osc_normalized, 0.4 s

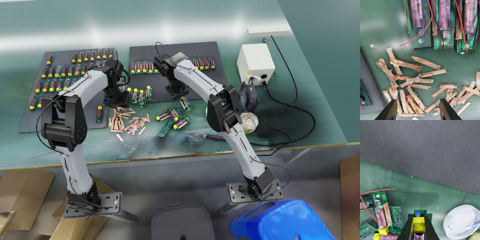R 421 -60 84, 14 -17 -98, 34 -92 21, 15. L 401 213 66, 9 -2 -100, -16 -99 1, 53. Camera -134 -18 870, 48 -3 -87, -8 -100 -1

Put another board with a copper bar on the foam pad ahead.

[0.135, -0.152, -0.002, 0.043, -0.035, -0.061, 1.00, -0.073, -0.284, 0.015, -0.011, -0.006, -0.149, -0.17]
